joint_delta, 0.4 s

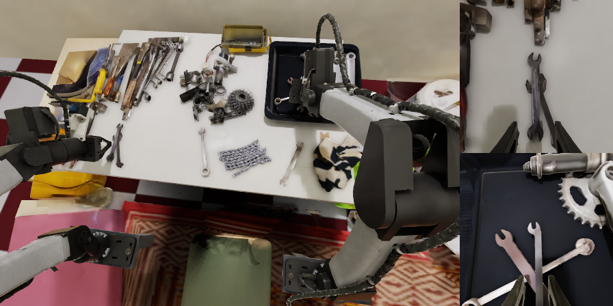R joints 10 121 79 -10 8 10, 524 -235 42, 63 -4 -78, -6 -100 0, 25. L joints 16 72 34 -24 8 14, 280 355 60, 49 -1 -87, 0 -100 1, 39. Camera 102 -84 618, 32 9 -94, 12 -99 -6

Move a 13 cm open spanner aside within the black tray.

R494518503497489488501 L500500500498500500500
